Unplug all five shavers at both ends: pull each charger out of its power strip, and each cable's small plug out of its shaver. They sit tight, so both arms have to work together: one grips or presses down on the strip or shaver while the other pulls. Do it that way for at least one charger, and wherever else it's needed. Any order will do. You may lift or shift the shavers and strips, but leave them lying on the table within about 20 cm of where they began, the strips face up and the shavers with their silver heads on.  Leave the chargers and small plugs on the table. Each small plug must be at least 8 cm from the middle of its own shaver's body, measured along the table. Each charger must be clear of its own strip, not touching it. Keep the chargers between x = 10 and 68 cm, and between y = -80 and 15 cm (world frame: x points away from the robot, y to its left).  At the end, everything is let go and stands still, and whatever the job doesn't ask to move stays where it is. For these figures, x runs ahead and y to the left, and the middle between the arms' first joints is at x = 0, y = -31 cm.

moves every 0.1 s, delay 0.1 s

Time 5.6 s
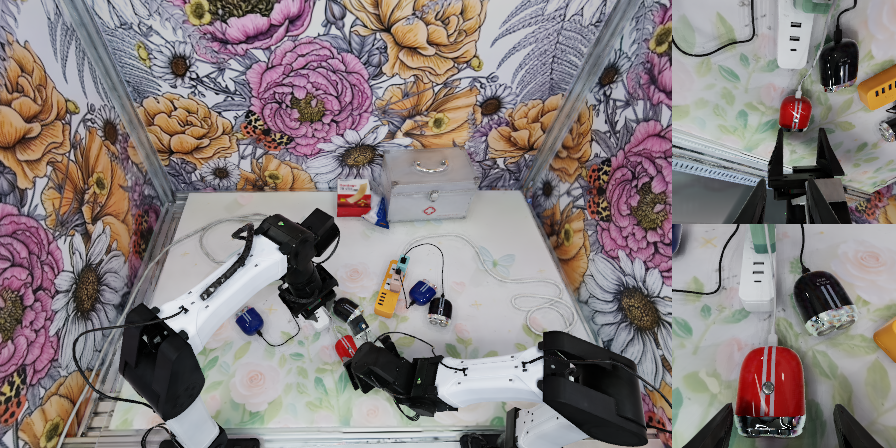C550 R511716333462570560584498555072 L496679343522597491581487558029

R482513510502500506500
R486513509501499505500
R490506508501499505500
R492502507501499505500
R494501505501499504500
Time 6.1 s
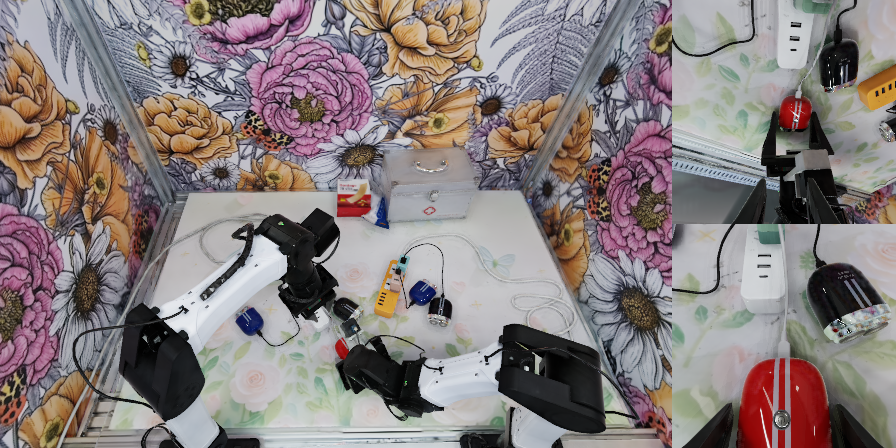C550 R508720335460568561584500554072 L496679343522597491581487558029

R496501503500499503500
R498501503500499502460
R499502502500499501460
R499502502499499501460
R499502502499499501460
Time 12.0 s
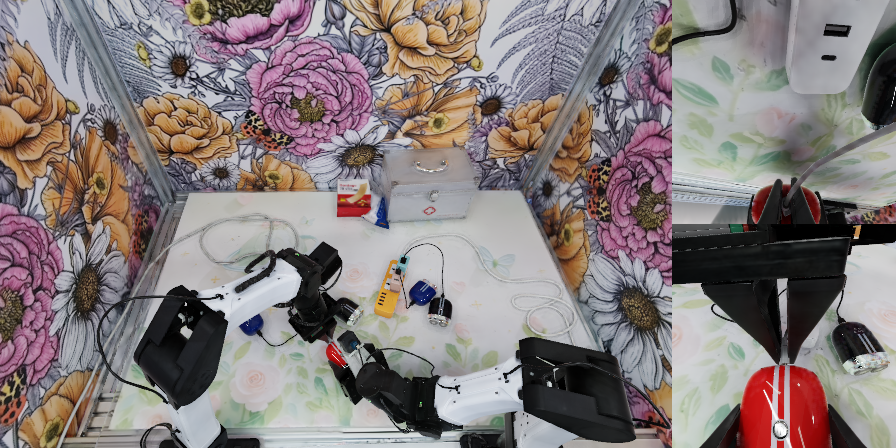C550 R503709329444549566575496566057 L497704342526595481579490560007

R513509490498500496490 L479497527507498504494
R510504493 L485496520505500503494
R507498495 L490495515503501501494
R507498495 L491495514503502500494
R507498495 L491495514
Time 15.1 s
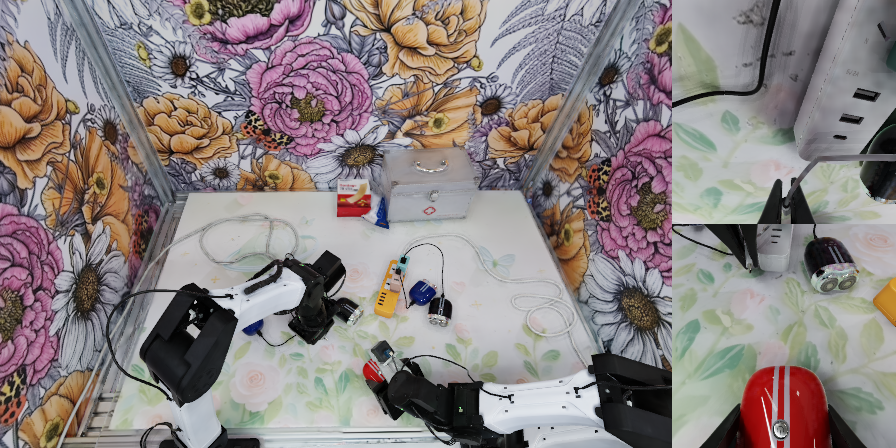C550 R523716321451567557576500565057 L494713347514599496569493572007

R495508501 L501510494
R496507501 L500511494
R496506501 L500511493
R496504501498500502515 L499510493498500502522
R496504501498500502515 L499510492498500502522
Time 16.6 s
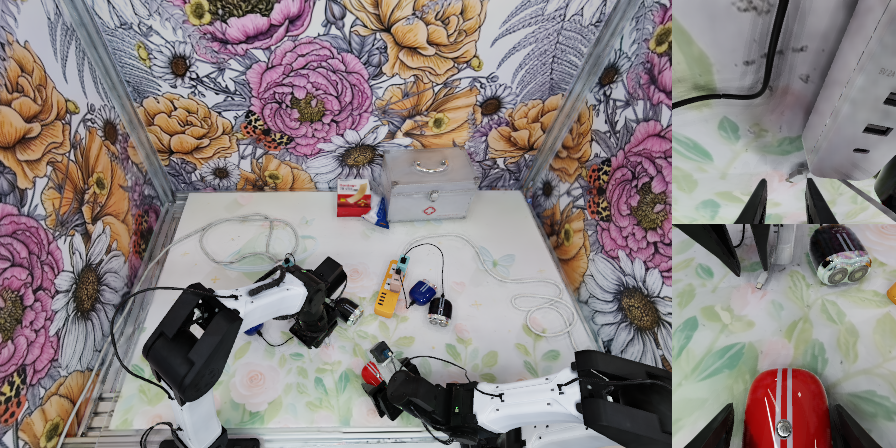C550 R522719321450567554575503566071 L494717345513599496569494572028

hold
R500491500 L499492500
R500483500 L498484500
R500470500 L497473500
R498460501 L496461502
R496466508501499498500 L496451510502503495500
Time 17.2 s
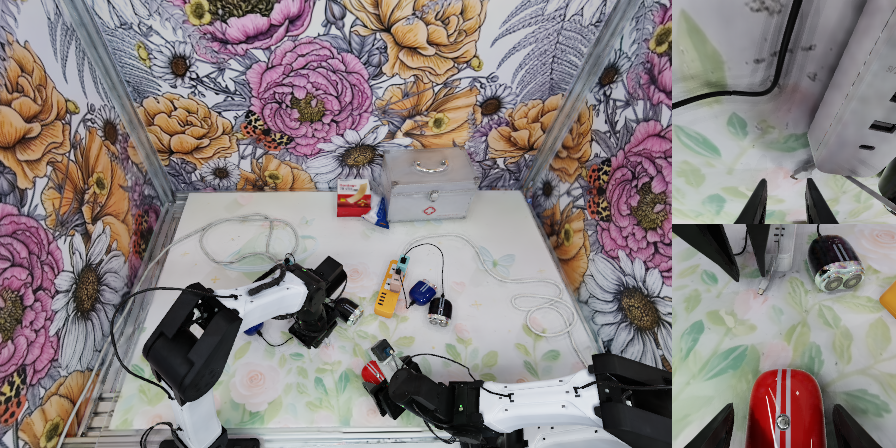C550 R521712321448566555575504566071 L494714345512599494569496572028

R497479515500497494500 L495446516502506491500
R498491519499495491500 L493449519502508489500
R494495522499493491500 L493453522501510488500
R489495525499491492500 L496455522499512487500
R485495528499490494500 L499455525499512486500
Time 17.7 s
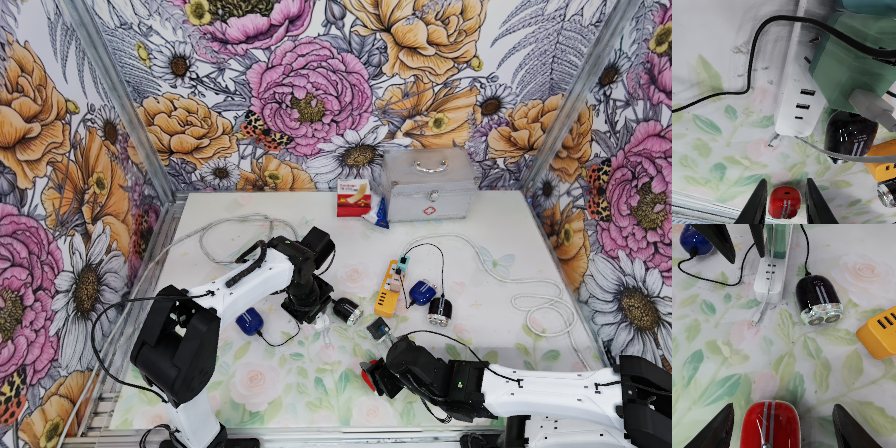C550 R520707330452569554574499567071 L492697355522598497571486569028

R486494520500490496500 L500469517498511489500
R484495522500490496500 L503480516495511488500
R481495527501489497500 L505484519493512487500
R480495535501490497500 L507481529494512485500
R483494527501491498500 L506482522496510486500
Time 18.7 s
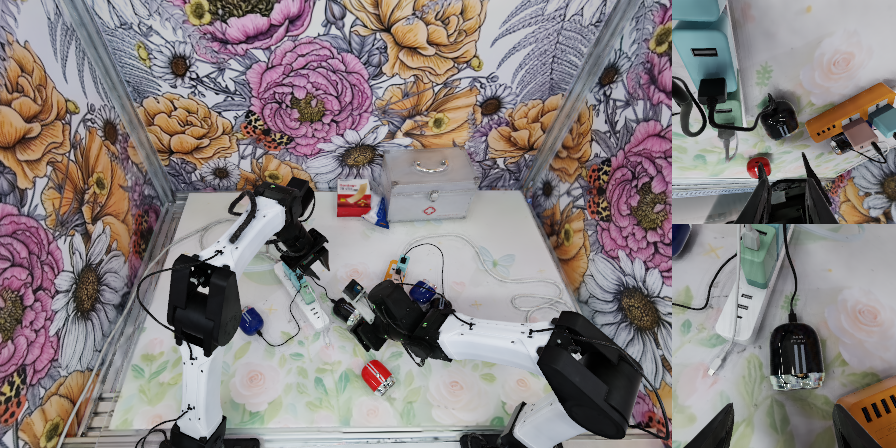C550 R514709351453575547564492577071 L496689374543589484577474559028

R491495511500496500500 L505492506497503492500
R492496509500496500500 L505491505498503492500
R493496509500497500500 L504491506498503493500
R493497508500497499500 L504493506498503493500
R493496509 L504494506498502493500
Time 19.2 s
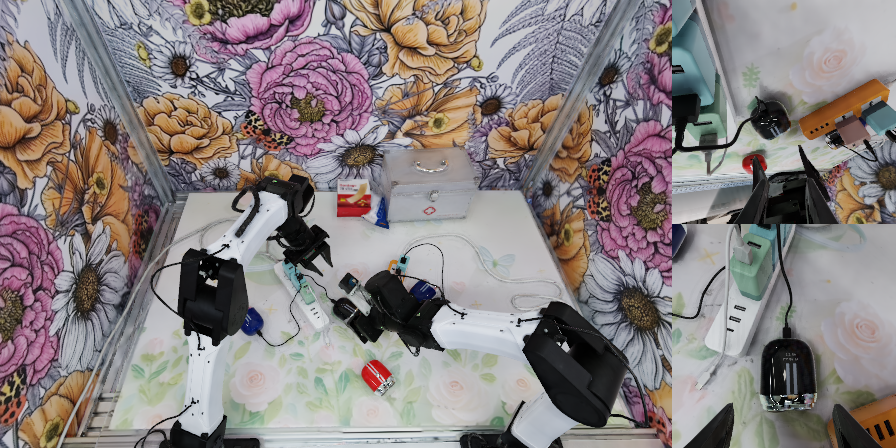C550 R512709355452575546561491579071 L498689378547586481577472557028

R493496507 L502494503498502494500
R495496504 L501492502498501495500
R496497501 L501491501499501495500
R497497500 L500492500499501495500
R497496500 L500492500499501496500
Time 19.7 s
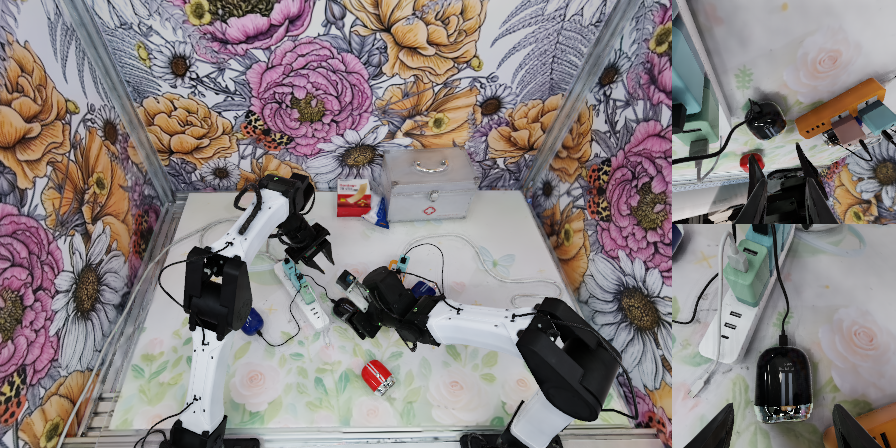C550 R511709357452575546560490579071 L499689378548585478577471557028

R497496501 L500493500500501496500
R497497501 L500494501500501497500
R498498500 L500496500
L501497500
hold
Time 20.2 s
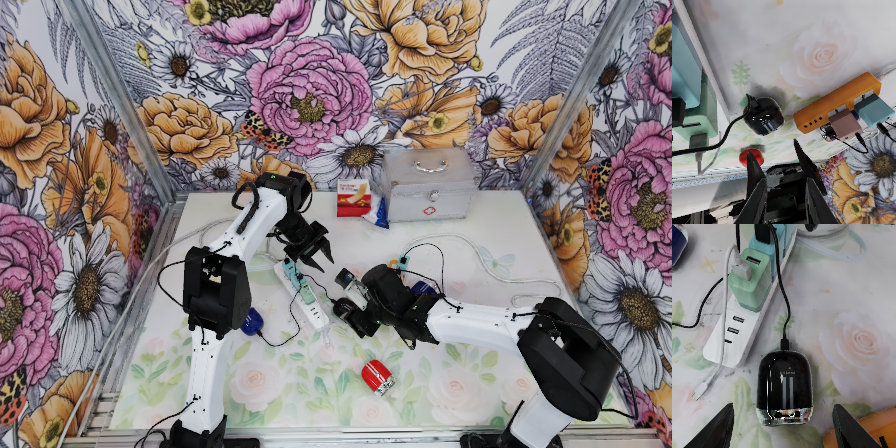C550 R511708357452575545560491580071 L499687378551583478576469557028

hold
hold
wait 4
R496511505
R493523510501499501500
R491529513
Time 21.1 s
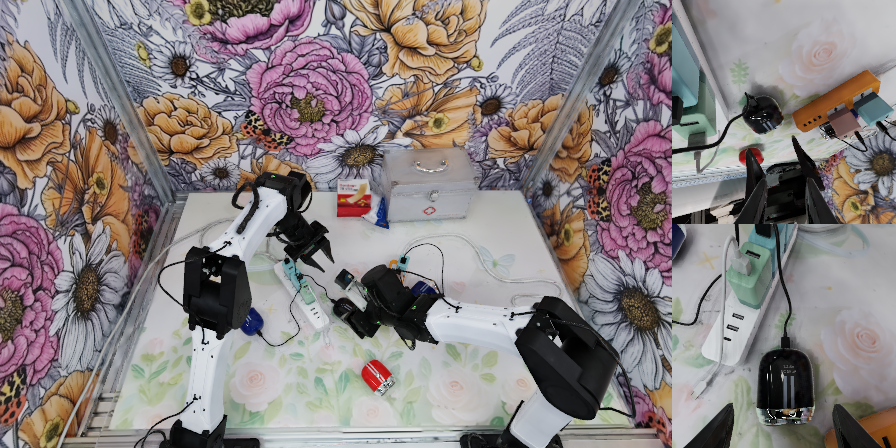C550 R510711358453576544560491580071 L499687378551583478576469557028

R490527514502499503500
R490517512503499504500
R490510510504499504500
R492505507504500504500
R494502506503500503500
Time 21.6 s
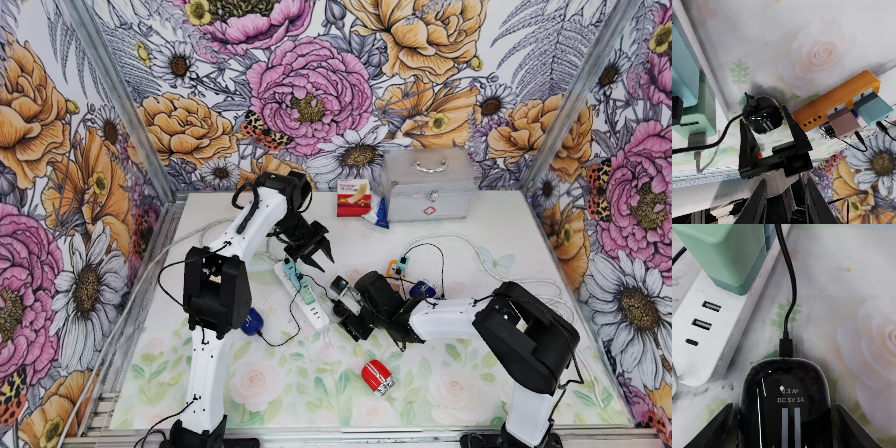C550 R508722361452577543559492580071 L499687378551583478576469557028

R496500504503500503500
R498500503
R499500502501500501460
R500501501501500501460
R500501500501500501460
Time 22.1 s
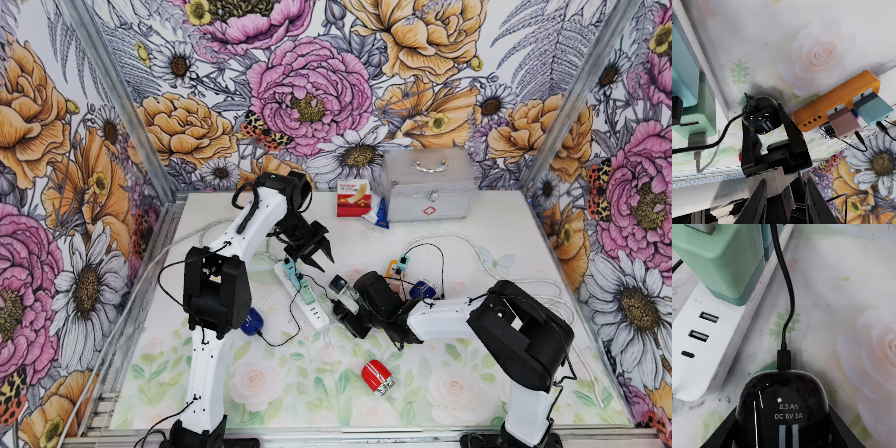C550 R507722362451575544559492580056 L499687378551583478576469557028

R500501501501500501460
R500501500500500500460
R501495500
R501489500
R505484500504504499490 L502504500
R508478501508508498490 L504508500
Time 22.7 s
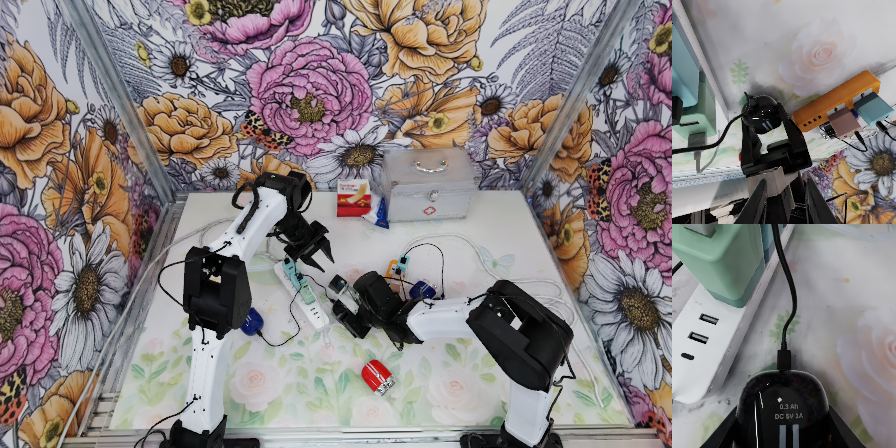C550 R507721362451575546560491579057 L499687379551583478576468557028

R512474503511511497490 L508513499501500500500
R513473504512513497490 L509517497
R511475504511512497490 L510516496501500501500
R510478504509511498490 L510510498
R509479504508510499490 L508507499503499500500
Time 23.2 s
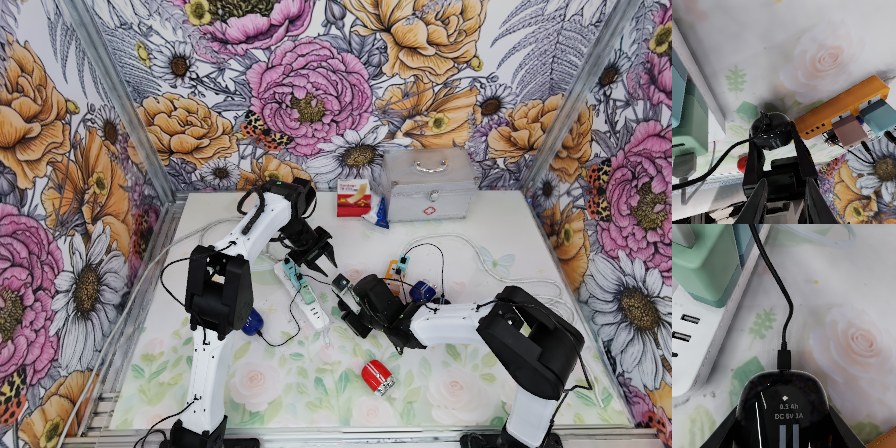C550 R511717364461572557566479572057 L501693378550583478577469556028

R508480504508509500490 L507505499
R507480503507508500490 L506504498
R507480502507508500490 L507500498503499500500
R506479502507508501490 L507500497503499500500
R505481501506506501490 L505498497
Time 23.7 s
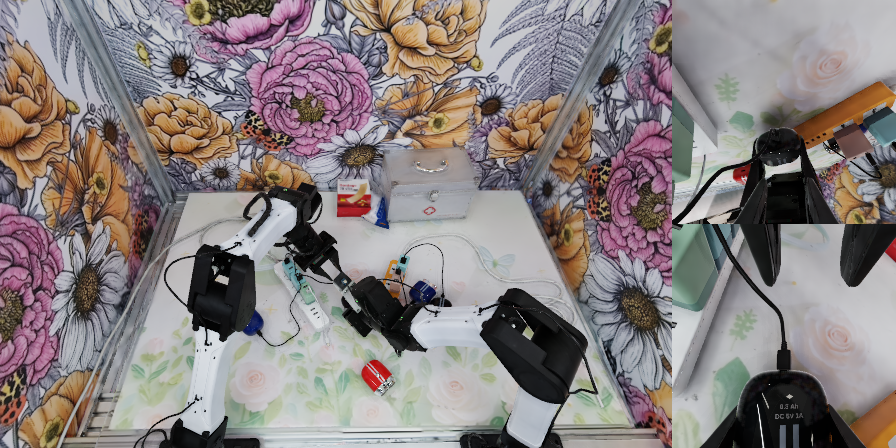C550 R513715366467570564571473565057 L504698378550584478576470557028

R504484500504505501490 L503494498
R503486499503504502490 L501491499503500499500
R502486498503503502490 L500491498
R502486498503503502490 L500491498
R502486498503503502490 L500491498
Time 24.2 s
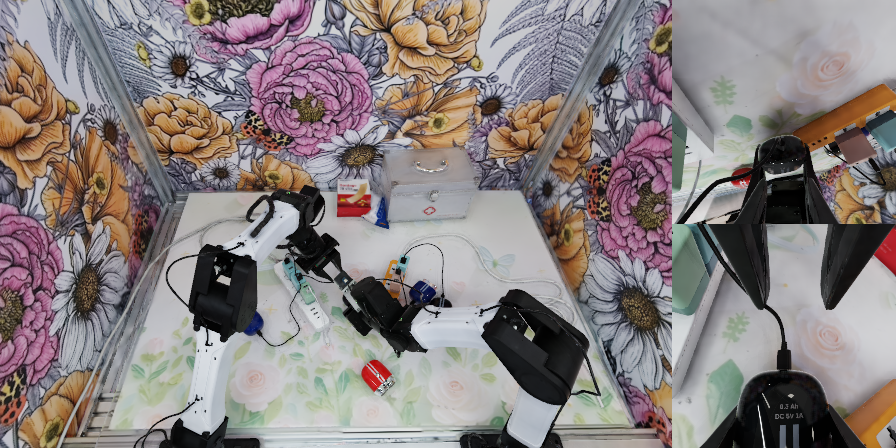C550 R514713366469569566572472563057 L504698378550584479576469557028

R501488499503502502490 L500491498
R501493500 L500491498
L501494499
L501498499
hold
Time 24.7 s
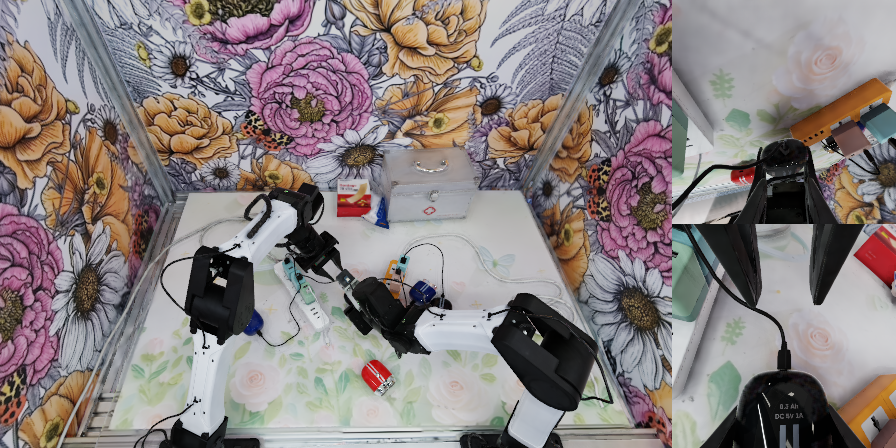C550 R514711366469567568573471562057 L504695377551584481576467556028

L500502500
L499502500
L499502500
L499502500
L499502500
L500502500
L500502500
hold
L500502500
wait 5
L504512498
L508522497
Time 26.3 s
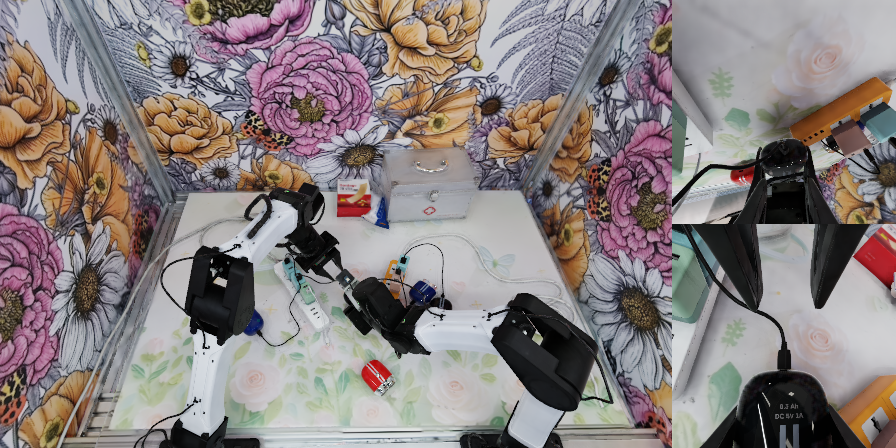C550 R514711366469567568573471562057 L504697377550584480576468556028

L512527496
L515525498
L514519502
L512517504
L509513505
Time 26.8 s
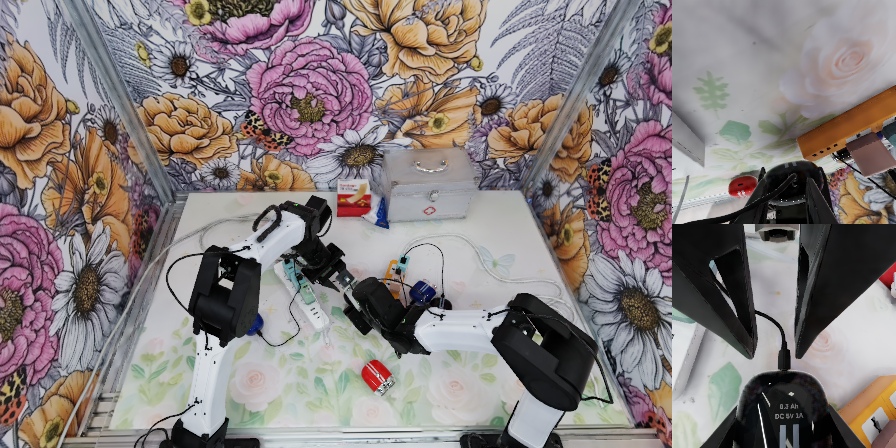C550 R514711366469567568573471562057 L508704374550584479577469556028

L506513504
L504512503
L503511502
L503509502
L502509502
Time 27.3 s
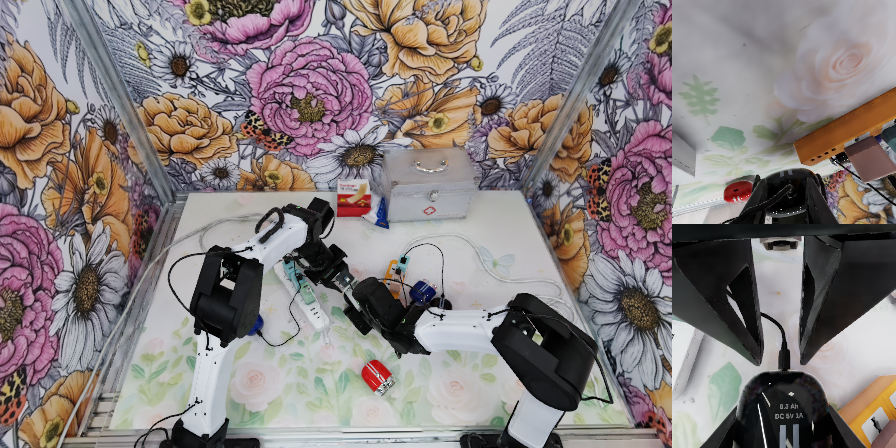C550 R514711366469567568573471562057 L509705375550584480576468557028

L502509502501501501472
L502509502501501501472
L502508502501501501489
L500507501500500501494
R498498502 L499505502500500501494
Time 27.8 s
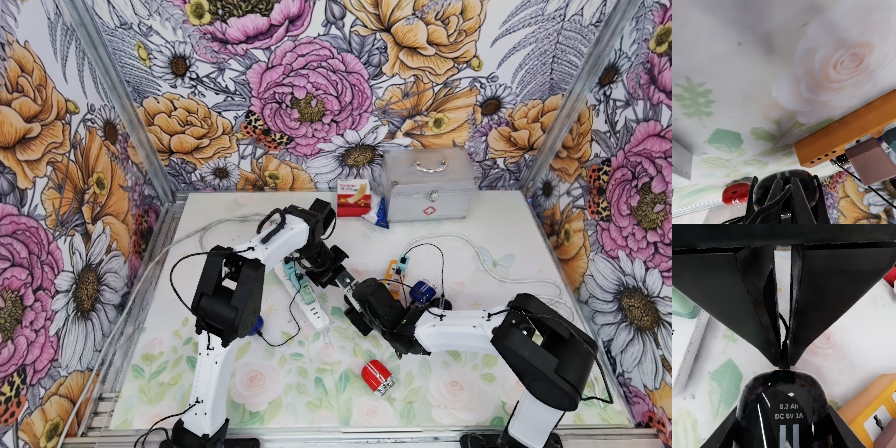C550 R514712365469568567573471562057 L510706374550584480576468557007

R498497502 L499504502501500500494
R499497500 L496503506
R501497498 L493503509
R503497496 L490502513
R505496494 L488500516
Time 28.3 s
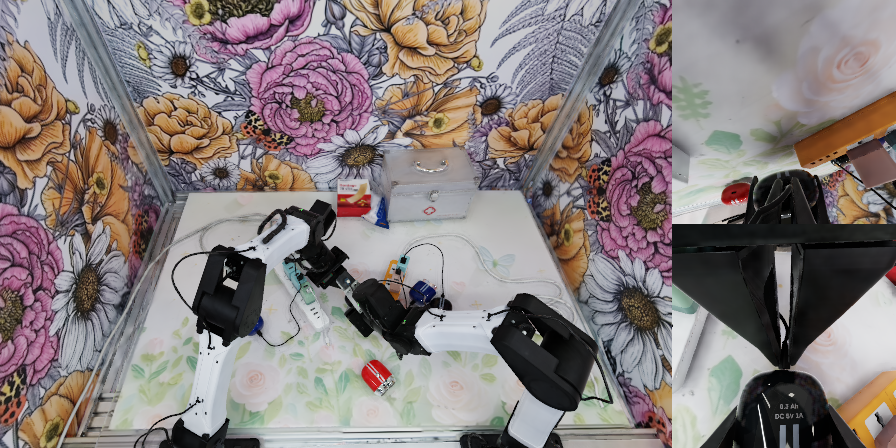C550 R515713365469567567573471562057 L511707374551583477576469557007

R506496492 L485499519
R507496490 L482498522503500501494
R506497491 L480499523504499502494
R506498490 L477500526505498503494
R506499489 L475501529507497503494
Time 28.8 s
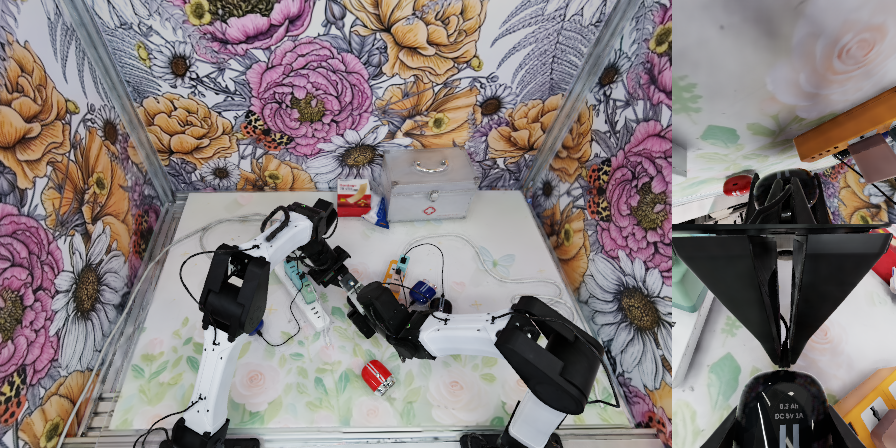C550 R516712364468566568574472561057 L512706373552581472577469555007

R507500488 L473501531507496503494
R508501487 L471502533508496504494
R508501487 L469502535509496504494
R507500491 L479497522505498502494
R509505494498502498490 L491492508
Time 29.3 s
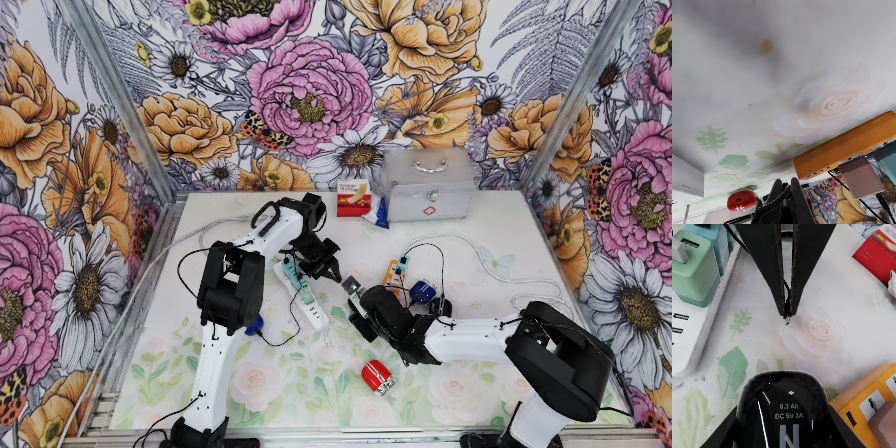C550 R516710361466564569573472562057 L504709383550584480576469557007

R509508495497502497490 L497489503
R508508496497502497490 L497489500
R508507496497502497490 L497489500
R508507496497502497490 L497489500
R508507496497502497490 L497489500
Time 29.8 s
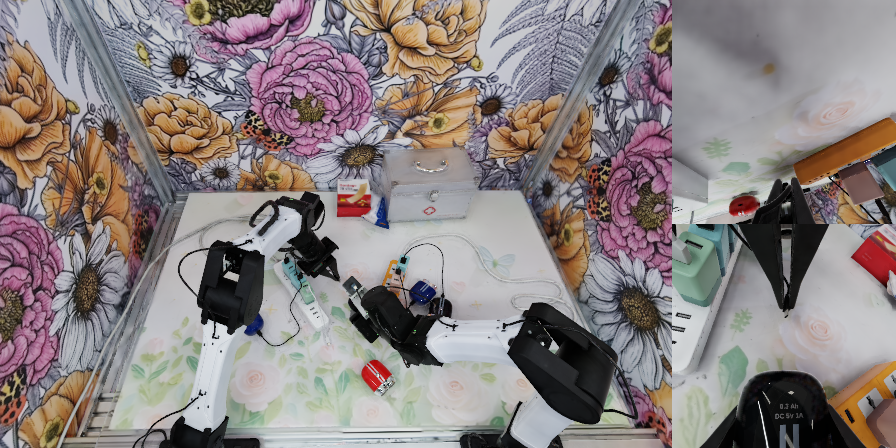C550 R517710361466565568573472562057 L504709384549585480577469556007

R507507496498502497490 L498490500
R506505497498501498490 L498491500
R505504498 L498493500
R503502499 L499494499
L500495499
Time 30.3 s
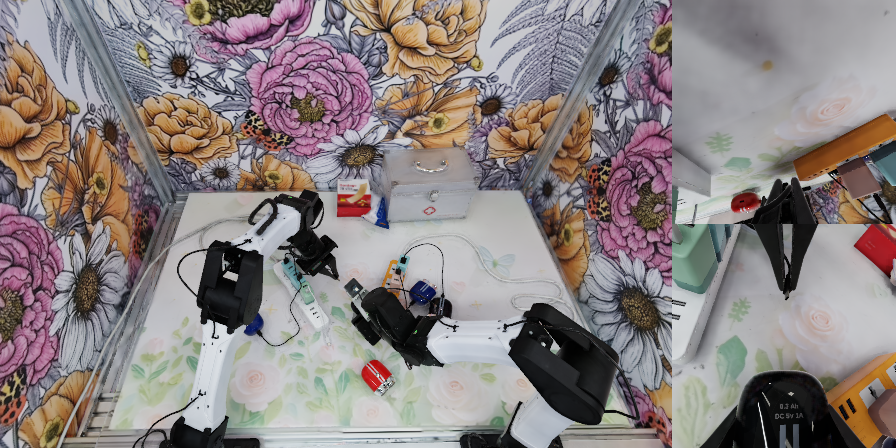C550 R518711360469567567573472562057 L503707384549585480577468555007

L501496498
L501496499
L501497499
L501497499
L501497500
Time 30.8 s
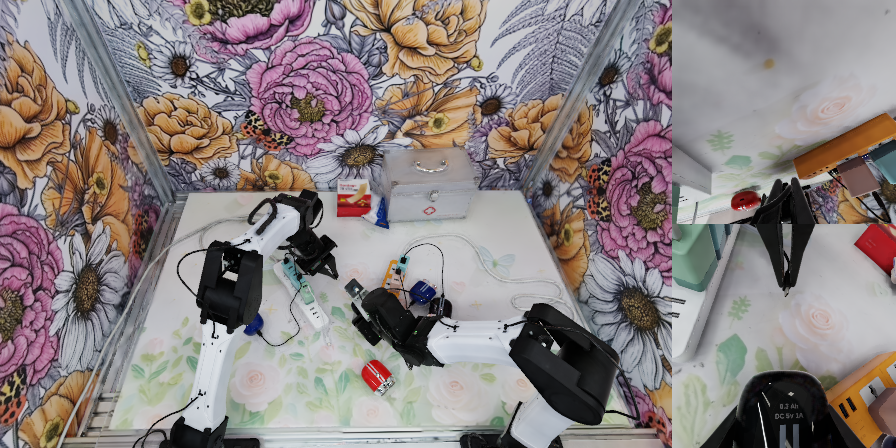C550 R519712360469567567573472562057 L503707384549585480577468556007

L500497500
R500501493498506502490 L500500500501499506494
R501502485495512505490 L500503500501498512494
R502504479492518507490 L500505501501497518494
R503505477490521508490 L500510501501497522494
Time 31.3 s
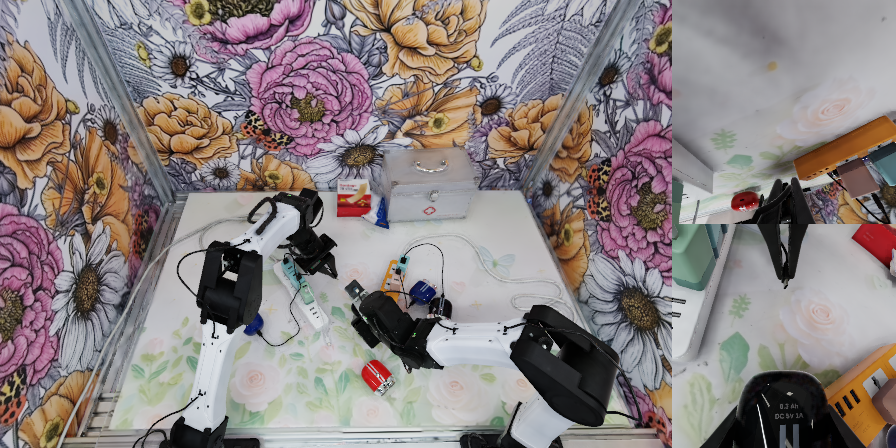C550 R518712355472569567580478556057 L503704385543589484578472556007

R506508482489524508490 L499519498499497524494
R506507486489525508490 L495529495497496526494
R503503494493520507490 L491530494495495522494
R502506498496513504490 L491529496496496516494
R502510501498508501490 L493525498497497510494
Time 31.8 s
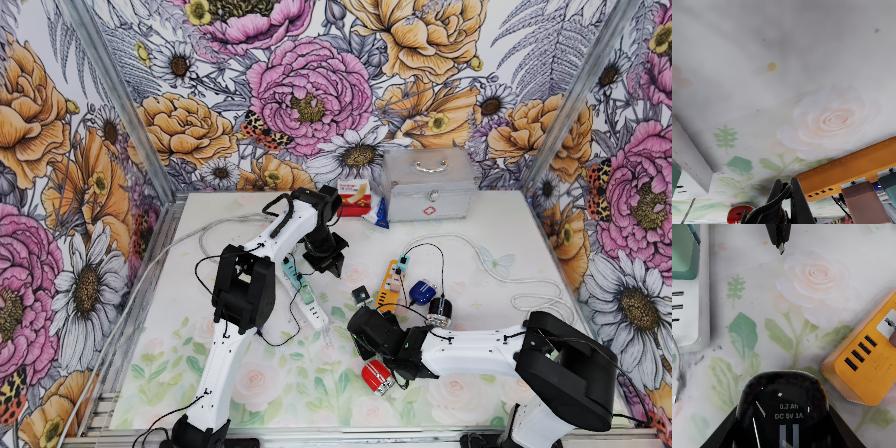C550 R519714349479573565591491540057 L504708384527595484581487557007

R501513501499504499490 L496524498498498507494
R500513501499502498490 L497523498498499506494
R499512501 L497526498498499506494
R500513501 L498527499499499505494
R500513501 L498527499498499505494
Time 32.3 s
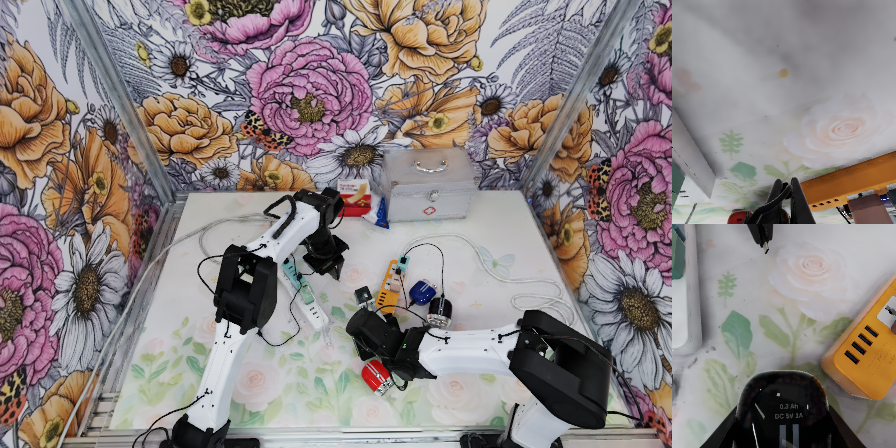C550 R519716349481574565593492537057 L503710384525595484580489558007

R501514501 L499525499499500504494
R501514500 L500522500499500504494
R501512500500501498516 L499522500499500504522
R501510500500501498516 L500520501500500504522
R501509500500501498514 L499520500499500504516
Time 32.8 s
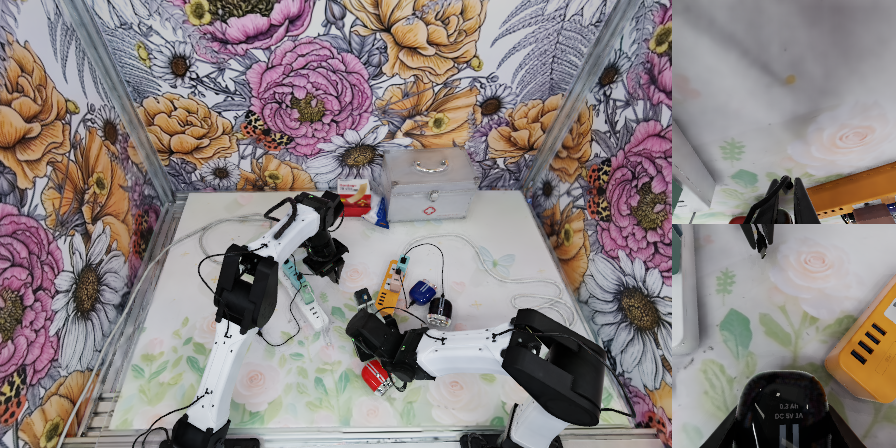C550 R518717350480573565593492537071 L503712384524596484580490559027

R502510499499500497500 L499520499499500504500
R503511498499500496500 L499520498498500504500
R503510498499500496500 L499518498498500504500
R502507498 L499512499
R501503499 L500504500
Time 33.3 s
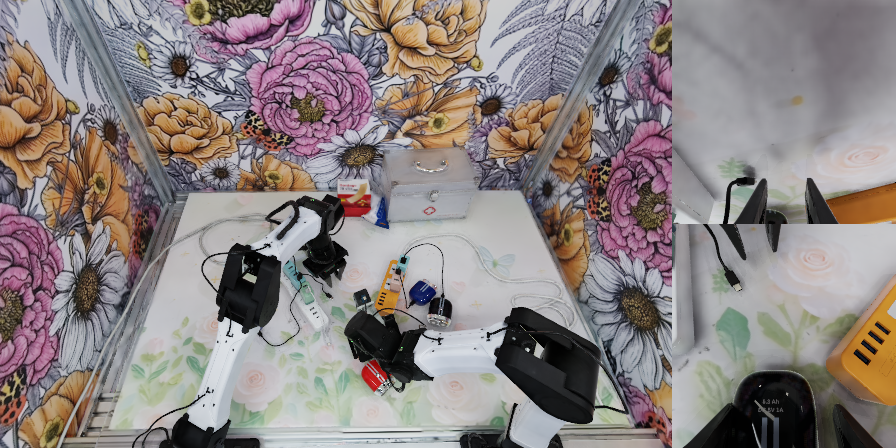C550 R519719349482574565593491536071 L502717384521596482580493559027

hold
L502497499
L502497499
L502497500
L501497500
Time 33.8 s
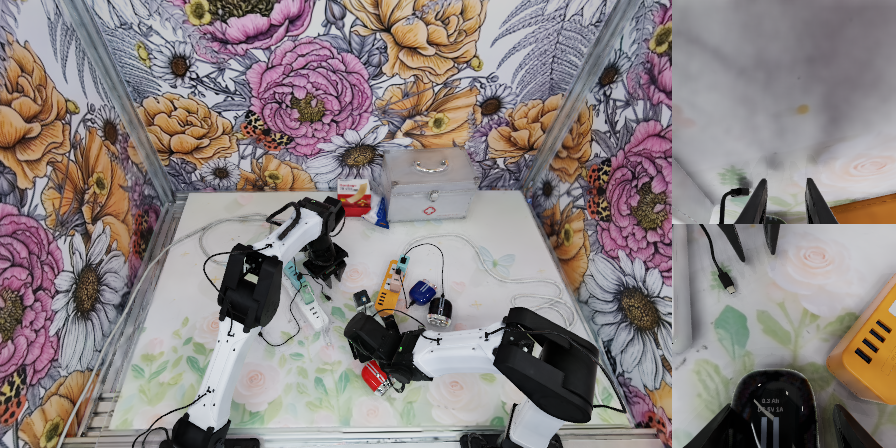C550 R519719349482574565593490536071 L502717384520596482580494559027

L501497500
L500498500
L500498500
L500498500
L500498500
L500498500
L500498500
L500498500
L500498500
hold
L500498500
L500498500
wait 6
R499491501 L499491501
R500483500 L497483502
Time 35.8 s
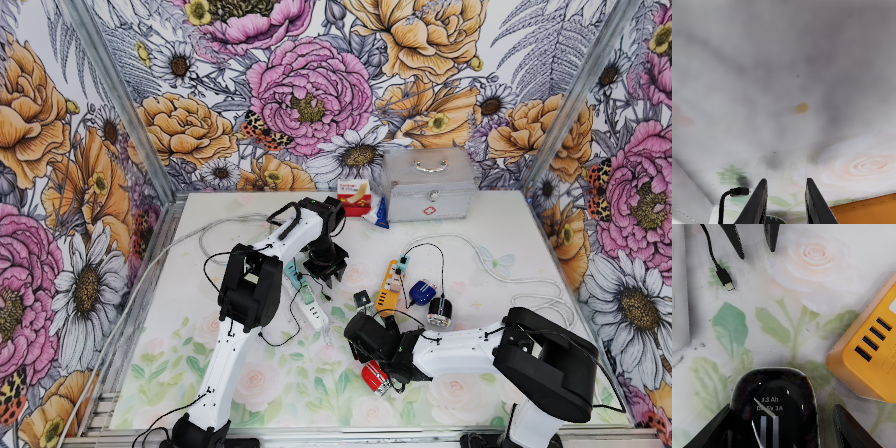C550 R519720349483574565593489536071 L502717384520596482580494559027

R500471500 L496471503
R500460500 L494463505
R493461500501498503500 L493457500504501502500
R488470498502496503500 L489457494507502505500
R486481495501494502500 L487456490509503508500
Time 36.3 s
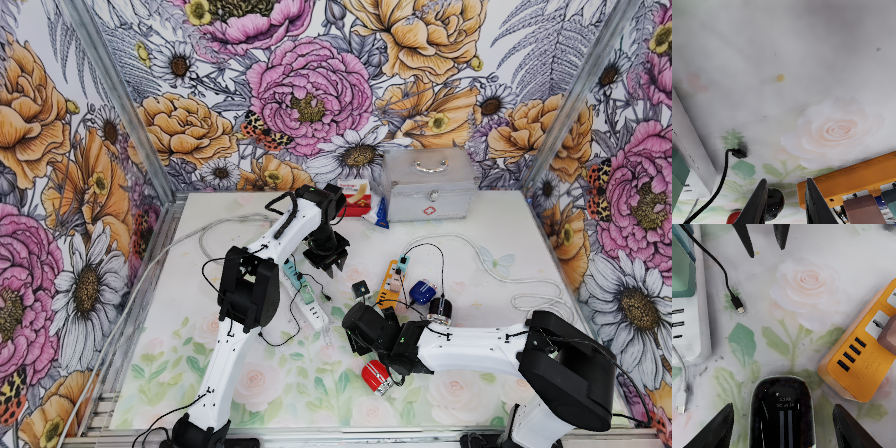C550 R516709350481573566592491537071 L501703385520597488581491558027

R490490494501494501500 L489466493508503507500
R483489495502493503500 L483473488506504507500
R475489495502493504500 L475481483503504508500
R466488495503491506500 L467481479503504509500
R470490497502493505500 L474482486503504506500
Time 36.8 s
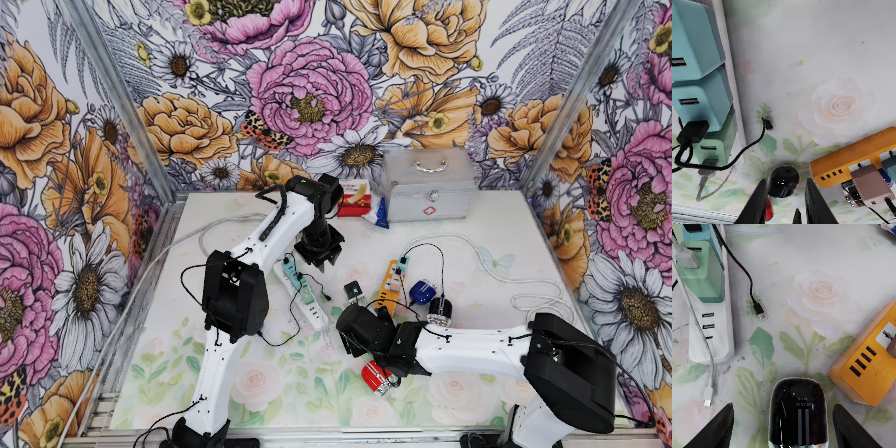C550 R511706348476572566590491542071 L496693379512599493583494555027

R469496496502493505500 L471487486503504504500
R465498495502492505500 L466496485502503503500
R457498494503491506500 L458503480501502503500
R464496496503492506500 L468500490503502502500
R462496496503492507460 L470501494503501500540
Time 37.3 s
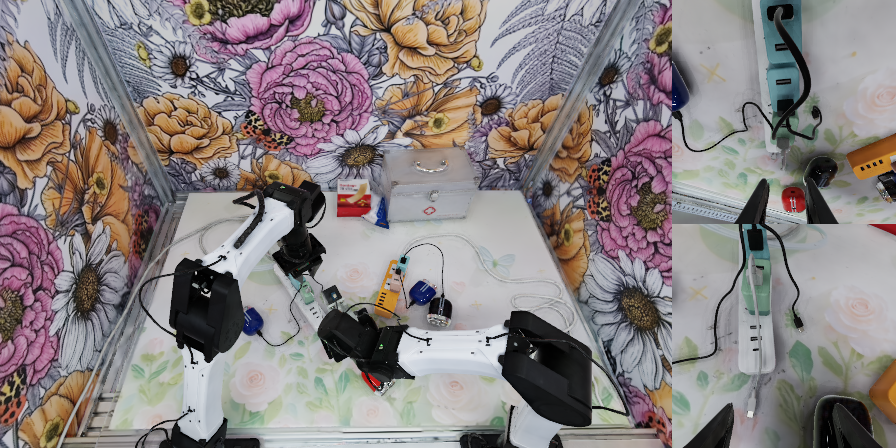C550 R499708346470570565587492549071 L483689369508599491584498554027

R459496496503492507460 L470506494502501499540
R451498494503491507475 L462513487499500499526
R460498495503492506495 L470509492500500498506
R460499495503492507500 L472511495499499497500
R458499495503491507500 L472515497498498497500
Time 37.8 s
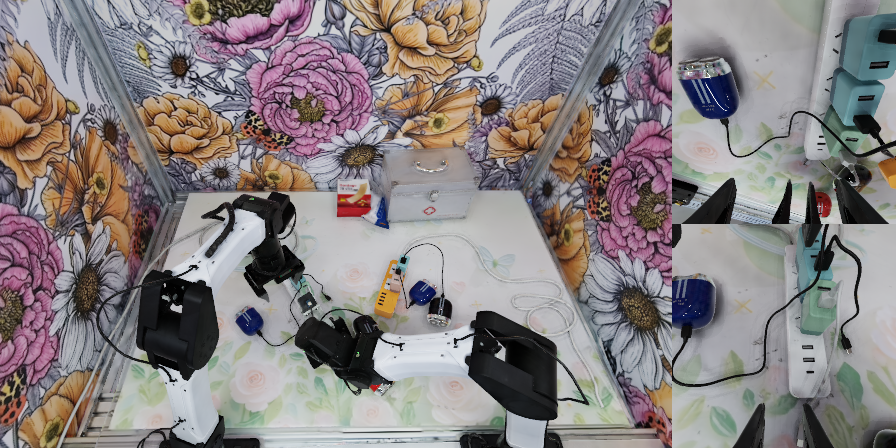C550 R486709345463567565583493555028 L470692364508599490583499556072

R452500494503490507500 L468520494496497497500
R458499493502491507500 L473517496496498497500
R464498494502492506500 L478514498497498497500
R468497496502493506500 L483511499498499497500
R470497496502493506500 L483512498497498497500
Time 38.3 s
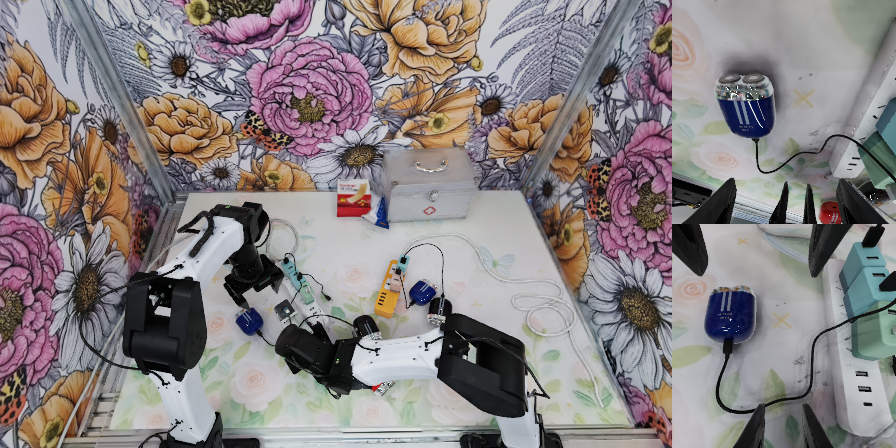C550 R473711343455563563579495561028 L459699361510598483580502561072

R473498495502494505500 L485512498497498497500
R477498495501494505500 L488510499498499498500
R479497496501495504500 L490510499498500498500
R482497497501495504500 L492509500498500498500
R483497497501495504500 L492509500498499498500
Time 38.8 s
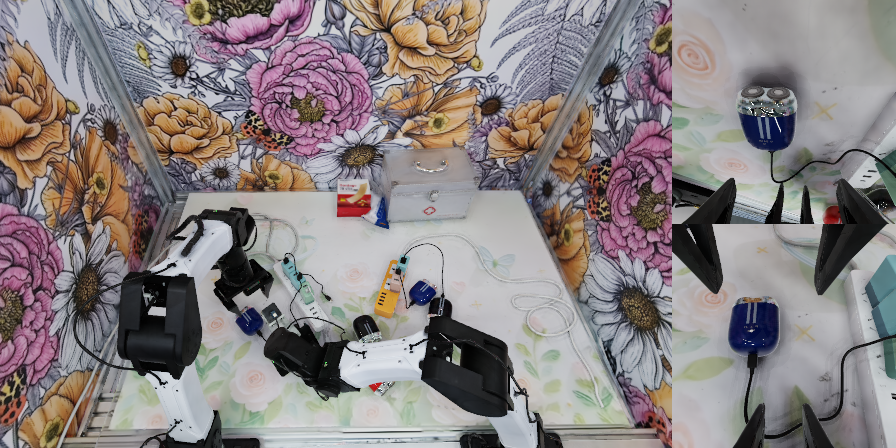C550 R466712343452561563577495564028 L453701360512597481578502563072

R483498496501495504500 L492510499497499498500
R483498496500495504500 L492511498497499498500
R484497496500496504500 L493510499497499498500
R487496496500496504500 L496509500497500499500
R490496497500496504500 L498508500
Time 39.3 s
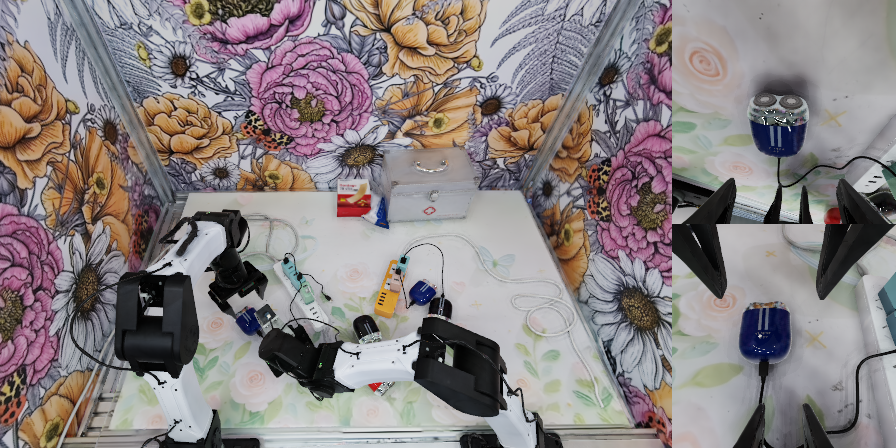C550 R463712342450560562576495565028 L451702359513597481577503564072

R492497497500497503500 L499508500
R492497497500497503500 L499508500
R493498498500497503500 L499508500
R493498498500497503500 L499508500
R495499498 L499506501
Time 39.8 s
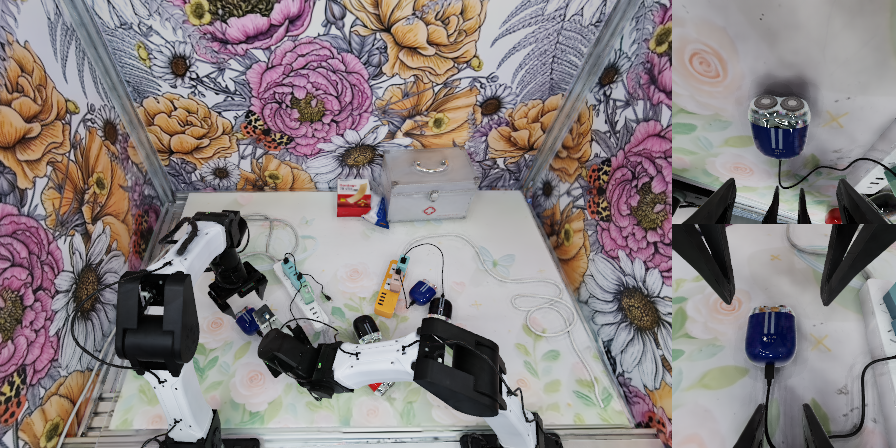C550 R461712342448559561574497567028 L451703359513597479577503564072

R497500499 L500503501
hold
hold
hold
hold
